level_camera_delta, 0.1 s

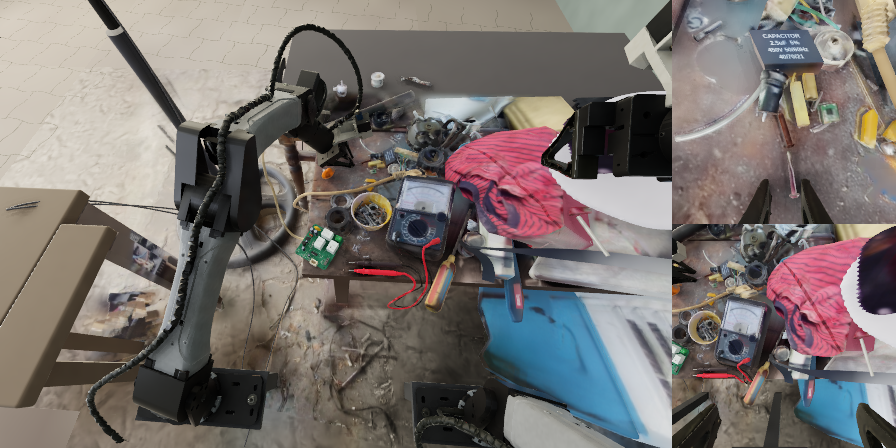R 282 241 202, 3 87 49, 100 -1 -5, 93. L 23 550 465, 63 77 5, 9 -1 -100, 23. Camera 564, -2 89 46, 100 2 0

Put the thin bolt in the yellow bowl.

R500500500 L501502499500501501499
